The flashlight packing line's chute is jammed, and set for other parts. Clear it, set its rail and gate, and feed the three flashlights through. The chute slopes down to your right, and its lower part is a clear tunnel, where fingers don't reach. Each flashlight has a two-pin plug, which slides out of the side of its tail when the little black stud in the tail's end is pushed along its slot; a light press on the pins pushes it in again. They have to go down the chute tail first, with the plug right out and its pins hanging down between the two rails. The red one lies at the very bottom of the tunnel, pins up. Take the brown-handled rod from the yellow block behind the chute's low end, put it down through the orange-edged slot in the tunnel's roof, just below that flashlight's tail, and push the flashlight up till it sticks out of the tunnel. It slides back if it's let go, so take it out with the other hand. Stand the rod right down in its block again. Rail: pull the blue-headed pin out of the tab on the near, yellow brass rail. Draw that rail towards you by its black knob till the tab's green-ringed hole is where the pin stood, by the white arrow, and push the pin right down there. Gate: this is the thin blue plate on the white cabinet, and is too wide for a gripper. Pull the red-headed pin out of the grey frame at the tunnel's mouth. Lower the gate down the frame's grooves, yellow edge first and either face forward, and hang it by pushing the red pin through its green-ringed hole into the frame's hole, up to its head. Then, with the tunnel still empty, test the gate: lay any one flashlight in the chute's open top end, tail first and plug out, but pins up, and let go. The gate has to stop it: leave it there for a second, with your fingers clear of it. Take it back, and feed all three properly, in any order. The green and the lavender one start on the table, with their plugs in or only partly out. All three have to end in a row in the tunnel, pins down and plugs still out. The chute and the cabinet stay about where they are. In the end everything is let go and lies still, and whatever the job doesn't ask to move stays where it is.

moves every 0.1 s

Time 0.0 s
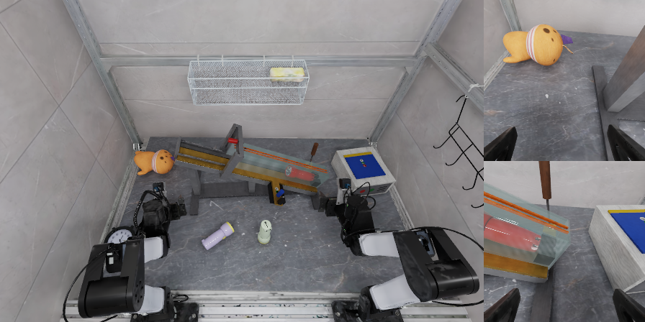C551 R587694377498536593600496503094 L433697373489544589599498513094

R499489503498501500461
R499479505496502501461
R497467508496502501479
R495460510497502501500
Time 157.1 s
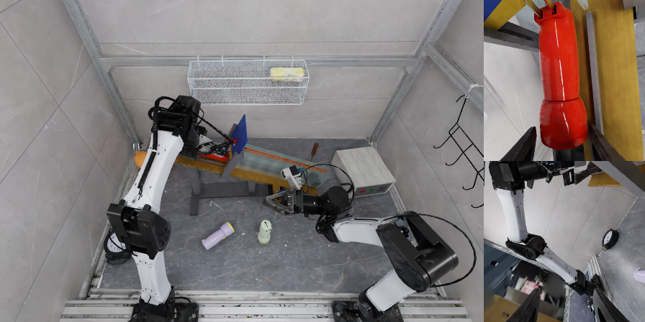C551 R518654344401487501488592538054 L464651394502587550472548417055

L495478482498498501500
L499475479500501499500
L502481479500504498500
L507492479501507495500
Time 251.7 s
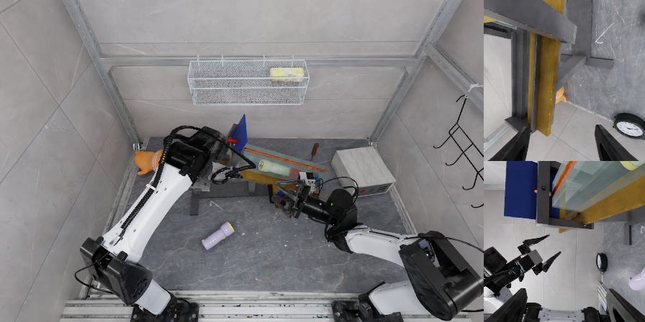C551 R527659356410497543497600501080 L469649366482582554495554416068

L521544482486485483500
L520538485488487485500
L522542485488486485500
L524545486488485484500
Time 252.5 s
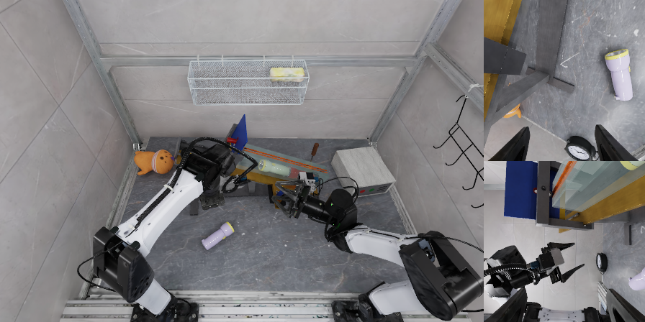C551 R527659356410497543497600501080 L476669359490593535529537412068

L520541483487486487500
L521543482486485486500
L519537483487488488500
L520539482486487487500
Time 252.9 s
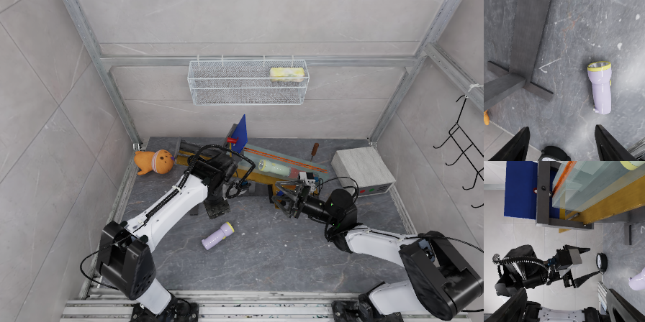C551 R527659356410497543497600501080 L479680355494596526543526413068

L520536483487487487500
L519536482487487487500
L516527486489491490500
L515524487490492491500
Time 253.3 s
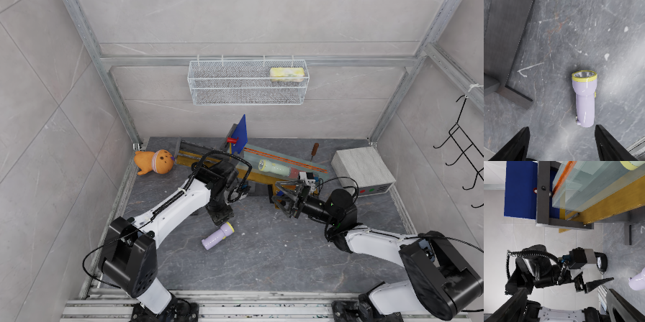C551 R527659356410497543497600501080 L483687352501598519554516417068

L514522488491493492500
L512523486490493493500
L511522486490494494500
L510519488491495494500
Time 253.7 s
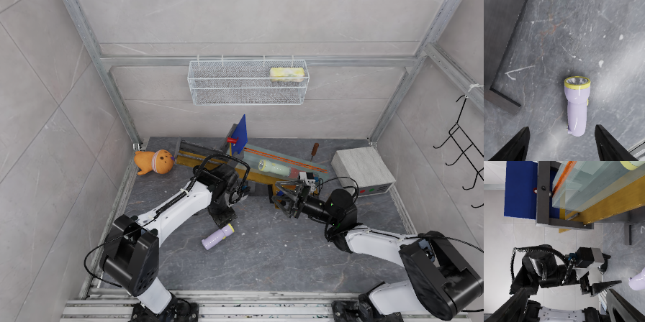C551 R527659356410497543497600501080 L484692351505599516559510420068

L509518488491496495500
L509517487491496495500
L508518487491496495500
L507517487491496496500
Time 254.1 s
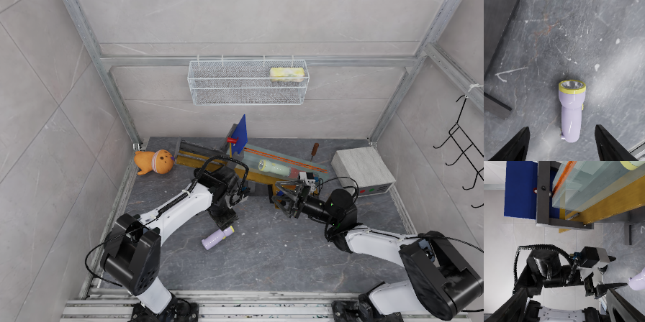C551 R527659356410497543497600501080 L486694350507599514562506422068

L506514488492497497500
L505511490493498498500
L505509490493500498500
L504509489493502499500
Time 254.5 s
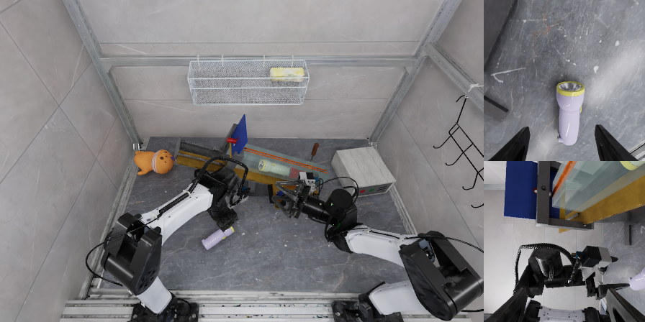C551 R527659356410497543497600501080 L486695350508599514563505423068

L504509489493502499500
L504509489493502499500
L504509489493501499500
L504509489493501499500
L504509489493501499500
L504509489493501499500
L504509489493501499500
L503508490494501499500
L501505492496501499500
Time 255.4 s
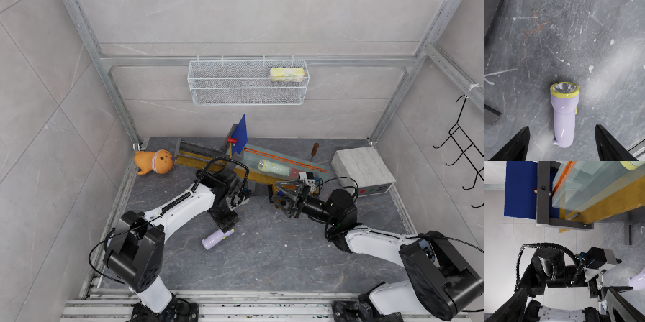C551 R527659356410497543497600501080 L487697348509599510563502422068

L499503494
L499501496
L499500497
L499500498
L499500498
L499500498
L499500498
L499500498
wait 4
L502512502
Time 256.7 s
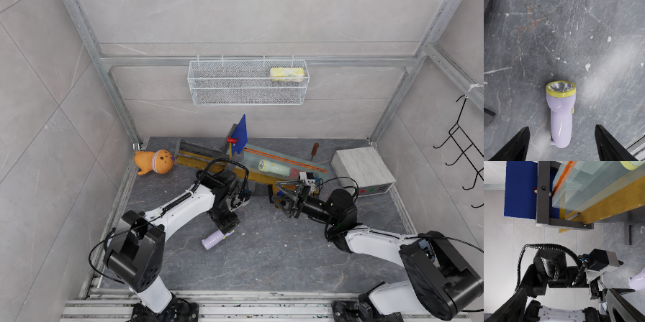C551 R527659356410497543497600501080 L487698347510599508563500422068

L504525505501502500500
L505533507
L508535510502502499500
L509528511503501498500
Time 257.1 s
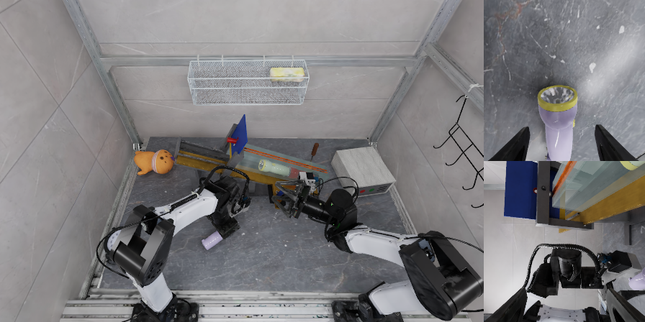C551 R527659356410497543497600501080 L487708346508600505562499421068

L509522512504501497500
L509519511504501497500
L508519510503500498500
L506514508
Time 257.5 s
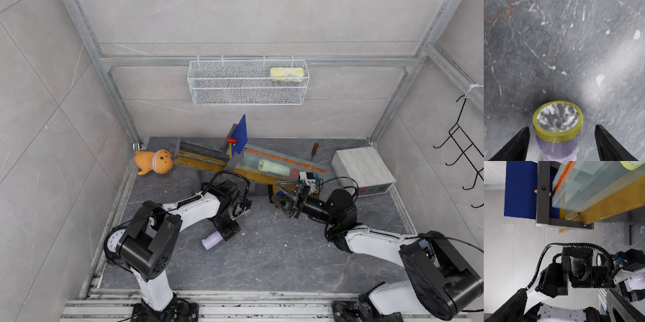C551 R527659356410497543497600501080 L488714348509599507561499421068

L505508507
L504503506502500499460
L504502505502500499460
L503502504501500499460
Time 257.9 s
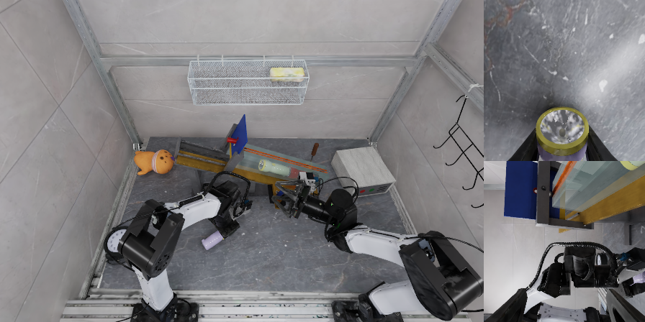C551 R527659356410497543497600501080 L489715348510599507561500421044

L503502504501500499460
L503502503501500499460
L503502503501500499460
R500500499517501492477 L503487504
